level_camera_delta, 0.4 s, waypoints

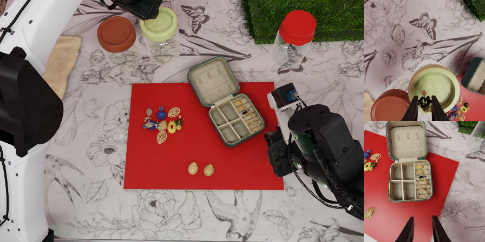R 141 631 233, -31 73 61, 91 5 40, 26. L -96 558 478, 20 94 26, 81 -1 -59, 18. Camera 720, -5 92 39, 100 6 0

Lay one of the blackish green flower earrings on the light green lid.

R500500500500500500501 L500505499499500500498
